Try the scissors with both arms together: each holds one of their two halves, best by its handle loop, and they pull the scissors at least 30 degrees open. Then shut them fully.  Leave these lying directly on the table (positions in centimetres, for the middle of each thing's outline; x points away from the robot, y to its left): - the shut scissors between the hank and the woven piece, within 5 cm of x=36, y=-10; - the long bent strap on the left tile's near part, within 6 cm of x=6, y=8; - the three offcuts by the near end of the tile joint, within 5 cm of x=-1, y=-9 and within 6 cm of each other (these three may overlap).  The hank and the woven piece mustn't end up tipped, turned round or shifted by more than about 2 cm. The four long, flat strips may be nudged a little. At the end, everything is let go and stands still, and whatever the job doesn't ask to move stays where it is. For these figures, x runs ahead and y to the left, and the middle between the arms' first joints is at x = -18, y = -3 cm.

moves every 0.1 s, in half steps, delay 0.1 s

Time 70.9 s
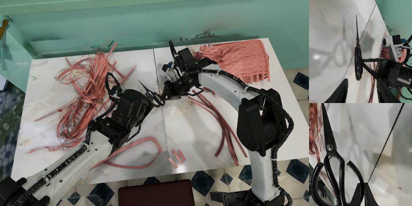C566 R505679337441580489574559533006 L494659327532565569554427543046

R495440514509500515494 L508496535510498495500
R497454512509500511494 L506498532508498497500
R498476506506500504494 L504498530508498497500
R498496504 L504496530508498497500
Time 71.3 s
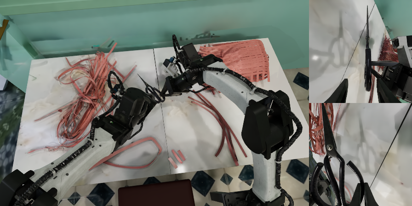C566 R505671339436576492570562535006 L495661329533564569554427542046

R498504502 L504496530508498497500
R498506500 L502496528508498497500
R498506500 L498494524508498497500
R498504500 L497490520508498497500
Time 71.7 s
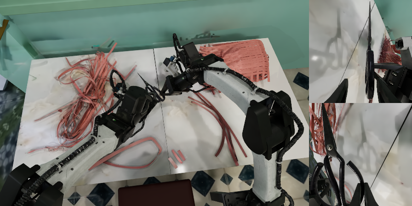C566 R505671339436576492570562535006 L496662331533564570554427542046

R500504500 L497488520508498497500
R500504502 L497490518506498496500
R500504502 L497490518506498496500
R500504502 L497492514506498496500
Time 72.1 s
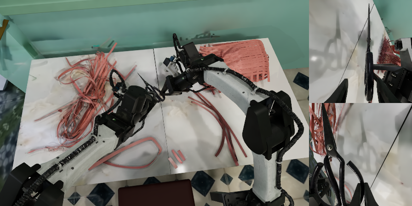C566 R505671339436576492570562535006 L496661332533563571553426541046

R500504502 L499494510
R502504502 L502498504
R502504502
R502504502 L498504498
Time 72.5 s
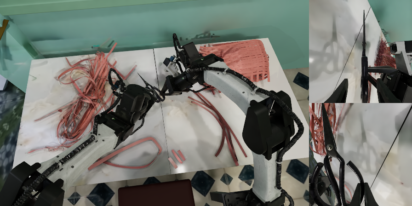C566 R505671339436576493570562535006 L496660334533560572551424540046

R500504502 L498504498
R500504502 L498504498
R502504502 L498504498
R502506500 L498504498
